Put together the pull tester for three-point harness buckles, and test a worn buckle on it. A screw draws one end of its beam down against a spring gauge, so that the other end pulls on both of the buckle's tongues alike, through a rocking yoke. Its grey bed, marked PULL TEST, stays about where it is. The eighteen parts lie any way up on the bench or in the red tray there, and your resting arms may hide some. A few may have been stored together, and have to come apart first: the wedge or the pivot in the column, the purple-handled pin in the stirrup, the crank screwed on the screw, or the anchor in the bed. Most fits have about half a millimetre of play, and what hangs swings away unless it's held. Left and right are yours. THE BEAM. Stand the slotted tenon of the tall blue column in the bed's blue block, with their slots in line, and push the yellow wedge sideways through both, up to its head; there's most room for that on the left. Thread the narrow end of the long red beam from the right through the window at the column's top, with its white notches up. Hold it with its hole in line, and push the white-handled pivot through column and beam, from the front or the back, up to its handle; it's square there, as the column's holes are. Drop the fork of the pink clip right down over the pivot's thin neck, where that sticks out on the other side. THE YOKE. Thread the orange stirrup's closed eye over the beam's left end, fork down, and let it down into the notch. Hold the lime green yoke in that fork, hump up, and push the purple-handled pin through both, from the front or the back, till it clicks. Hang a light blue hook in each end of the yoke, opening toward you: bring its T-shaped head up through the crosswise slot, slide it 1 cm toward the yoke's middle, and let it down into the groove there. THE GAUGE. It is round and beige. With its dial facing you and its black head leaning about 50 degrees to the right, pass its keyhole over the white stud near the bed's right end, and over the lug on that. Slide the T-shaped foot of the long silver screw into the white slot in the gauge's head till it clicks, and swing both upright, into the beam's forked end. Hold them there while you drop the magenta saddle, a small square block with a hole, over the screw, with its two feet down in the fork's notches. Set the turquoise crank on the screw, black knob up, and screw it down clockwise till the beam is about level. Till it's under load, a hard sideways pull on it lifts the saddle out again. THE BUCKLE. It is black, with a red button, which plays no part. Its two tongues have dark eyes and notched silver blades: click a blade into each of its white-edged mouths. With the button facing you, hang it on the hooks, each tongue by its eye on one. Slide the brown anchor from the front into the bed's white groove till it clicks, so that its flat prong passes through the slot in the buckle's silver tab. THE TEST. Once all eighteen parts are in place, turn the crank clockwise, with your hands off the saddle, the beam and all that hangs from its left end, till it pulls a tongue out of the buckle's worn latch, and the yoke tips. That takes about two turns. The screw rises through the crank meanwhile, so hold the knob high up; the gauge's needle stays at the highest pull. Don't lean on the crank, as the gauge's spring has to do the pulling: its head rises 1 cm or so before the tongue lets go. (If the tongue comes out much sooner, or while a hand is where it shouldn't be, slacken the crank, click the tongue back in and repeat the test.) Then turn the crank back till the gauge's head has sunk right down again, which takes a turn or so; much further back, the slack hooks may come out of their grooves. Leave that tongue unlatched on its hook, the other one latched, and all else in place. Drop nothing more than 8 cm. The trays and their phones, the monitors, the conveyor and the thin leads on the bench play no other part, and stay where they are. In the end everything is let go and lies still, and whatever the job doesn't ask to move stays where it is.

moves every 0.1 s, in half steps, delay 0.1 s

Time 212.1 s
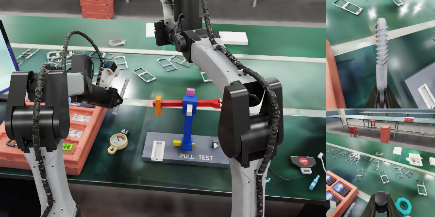C540 R504594450468527591594498534017 L468655434548568555585479452013

R577520543501518478490 L506546496468492526490
R564518536501514484490 L506540494475492520490
R568526533497514482490 L503542488472494522490
R570532529493514480490 L499542482472494524490
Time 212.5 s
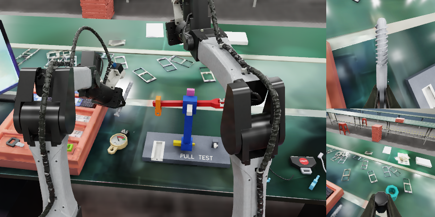C540 R516595454479528594596489525017 L469660435540579547588482456013

R580540530492518477490 L501542488470494528490
R564536526491514481490 L501536484474494524490
R567540521489514481490 L501536480474496526490
R571544517485514481490 L498538474472496528490
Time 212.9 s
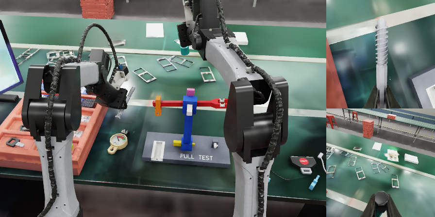C540 R525599456489531594597482517017 L470663435532586540590486458013

R583546518483516479490 L500538476470496532490
R569542517487514483490 L500534476474496526490
R567546513483514483490 L500532476476498524490
R568550507481512483490 L500530476478498525490
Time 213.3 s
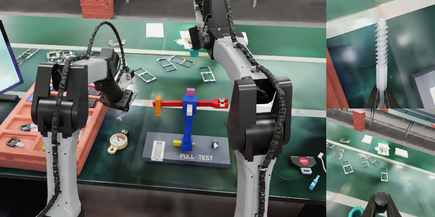C540 R538603456501537593596474510017 L472666435523592531591492458013

R582558504477514480490 L503528480478500527490
R568550505481512483490 L501524482482500523490
R570552501479512483490 L507524482485502519490
R566556497475510482490 L509524485487502515490
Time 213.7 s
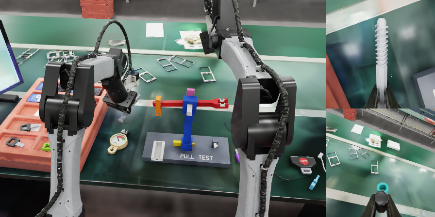C540 R548607455511543590595468504017 L473668435517595527590496457013

R577564493471512480490 L515524491489502513490
R560554498477510484490 L511520491489502511490
R565554492475510484490 L505516486491500511490
R565556488473510484490 L499512484491498509490
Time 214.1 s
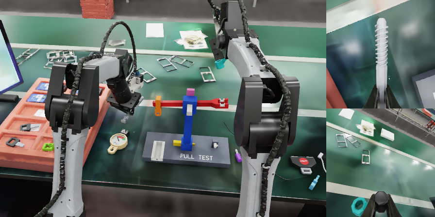C540 R558614453520552583591460503017 L475670435515596525590498456013

R573558483471510482490 L495510484493498510490
R584564478467510482490 L495510486493498508490
R584570474463510481490 L497510486493498508490
R576570473463508483490 L497510488493498508490
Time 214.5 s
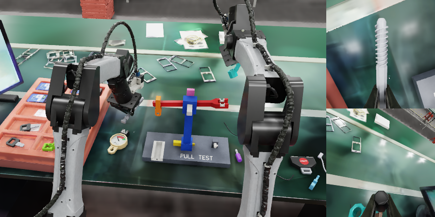C540 R568619449529559576588453502017 L475670435513596524590499456013

R572572471459506483490 L499508490496500506490
R568572467459504483490 L498506494
R564566466461504485490 L498504498
R565568462459502487490
